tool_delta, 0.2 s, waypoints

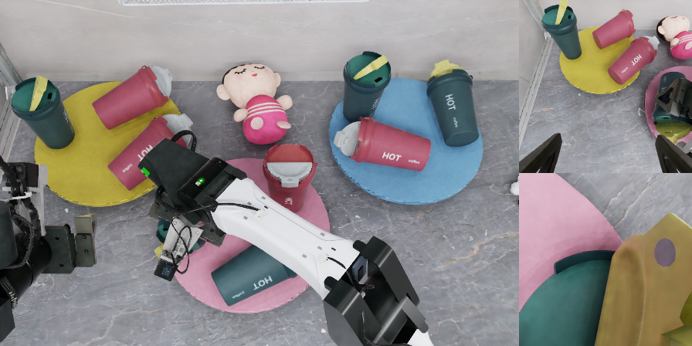R -143 788 379, -26 92 30, -89 -35 30, 80. L -301 642 304, 2 64 77, 100 0 -2, 93. Camera 866, -2 86 51, 100 2 0

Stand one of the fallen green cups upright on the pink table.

R501501483501501501473 L500500500500500500500
